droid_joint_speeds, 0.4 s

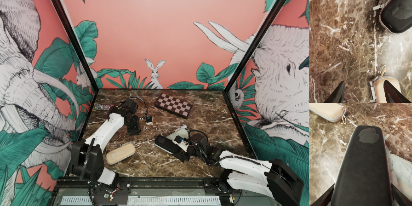R joints 46 63 21 2 -14 -10, 181 -56 77, 34 69 -64, 89 -46 -3, 77. L joints -18 85 68 -58 13 58, 282 175 133, 17 -30 -94, -97 -23 -10, 60. Camera -129 87 894, 63 -2 -78, 0 -100 2

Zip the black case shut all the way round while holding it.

[-0.46, 0.44, -0.33, 0.67, -0.71, -0.43, 0.61, -0.49, 0.55, 0.42, -0.23, 0.08, 0.90, 0.53]
